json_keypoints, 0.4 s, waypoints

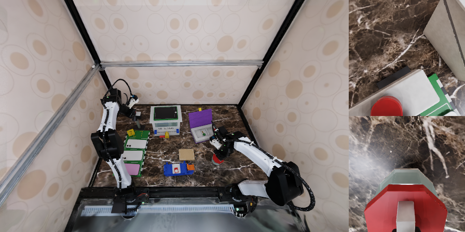R 195 -232 96, 3 1 -100, 46 -89 1, 12. L 460 334 209, 40 -31 -86, -54 -84 5, 0. Camera -130 60 887, 64 -1 -76, -1 -100 0
{"right": {"points": [192.3, -232.5, 215.6, 188.2, -217.5, 95.5, 202.6, -245.7, 95.7]}, "left": {"points": [411.6, 370.8, 312.8, 454.5, 325.4, 209.9, 465.4, 342.2, 209.0]}}

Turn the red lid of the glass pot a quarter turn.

{"right": {"points": [190.7, -233.4, 193.6, 186.8, -221.4, 73.7, 198.0, -243.4, 73.6]}, "left": {"points": [377.7, 331.6, 354.5, 441.3, 303.2, 256.3, 453.0, 318.6, 261.5]}}
